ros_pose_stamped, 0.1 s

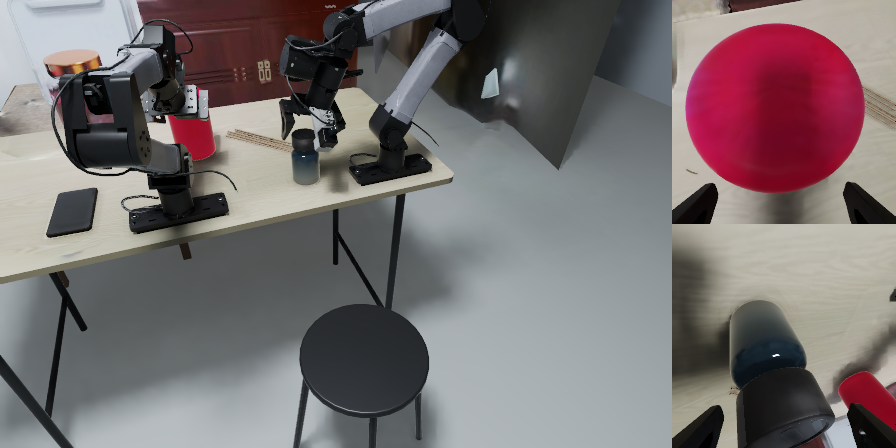R 48 -48 113, 25 29 -92, -4 96 29, 91. L 209 197 131, 65 -17 -74, -25 -97 1, 92. Camera -816 203 565, 74 -28 -62, -35 -94 0
right_pose: {position: {x: 0.0476, y: -0.0478, z: 0.1129}, orientation: {x: 0.001, y: 0.981, z: 0.147, w: 0.129}}
right_gripper: {position: 0.0914}
left_pose: {position: {x: 0.2093, y: 0.1974, z: 0.1310}, orientation: {x: 0.926, y: -0.117, z: 0.356, w: 0.049}}
left_gripper: {position: 0.0920}

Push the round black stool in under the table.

right_pose: {position: {x: 0.0455, y: -0.0493, z: 0.1542}, orientation: {x: 0.014, y: 0.960, z: 0.247, w: 0.129}}
right_gripper: {position: 0.0920}
left_pose: {position: {x: 0.1977, y: 0.2024, z: 0.1647}, orientation: {x: 0.889, y: -0.106, z: 0.443, w: 0.054}}
